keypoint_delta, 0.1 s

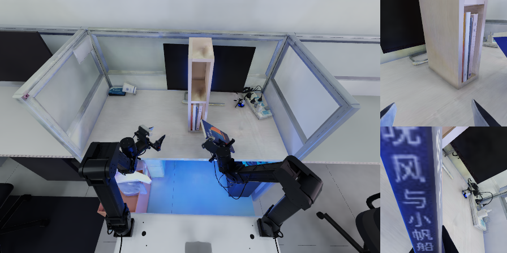R 166 724 500, -1 29 96, 60 -76 24, 13. L -158 712 543, 60 7 80, 80 0 -60, 85. Camera 863, 2 77 64, 100 -2 0

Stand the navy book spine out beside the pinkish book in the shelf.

R484491506508478508500503499 L500500500504500497496500503
